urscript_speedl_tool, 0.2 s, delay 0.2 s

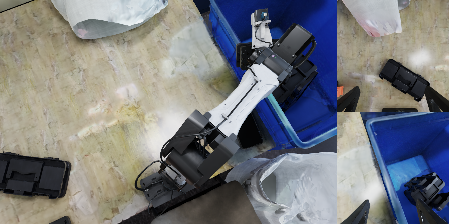R 243 666 374, 2 72 69, 99 -10 8, 69. L -537 549 50, -20 89 42, 90 0 43, 95. Camera 858, 0 96 26, 100 0 0

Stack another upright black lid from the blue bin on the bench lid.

speedl(in_tool([0.036, 0.189, 0.081, -0.25, -0.10, 0.68]), a=5) # right
rq_move(67) # right
speedl(in_tool([0.000, 0.000, 0.000, 0.00, 0.00, 0.00]), a=5) # left
rq_move(0) # left
